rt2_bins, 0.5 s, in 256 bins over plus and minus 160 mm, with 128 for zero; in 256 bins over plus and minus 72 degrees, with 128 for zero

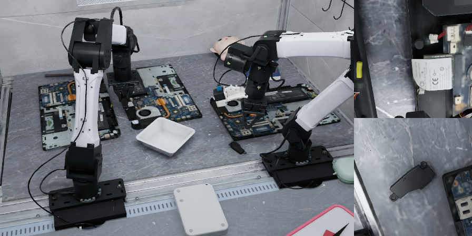R 101 -178 115, 4 13 -99, 96 -27 0, 55. L 391 148 59, 13 1 -99, -1 -100 -1, 24. Camera -885 269 880, 79 -19 -58, -23 -97 0

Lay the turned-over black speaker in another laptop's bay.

0 123 129 123 126 129 97 104 128 124 121 128 128 128 206
